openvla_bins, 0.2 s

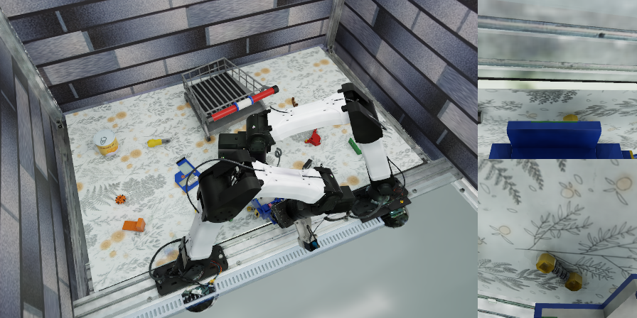R 42 101 1018, -2 75 66, 84 -34 41, 18. L 118 152 980, -33 25 91, -84 36 -40, 48. Camera 955, 0 -59 -81

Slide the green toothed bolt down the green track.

128 128 128 128 128 128 74 128 128 127 128 128 128 103
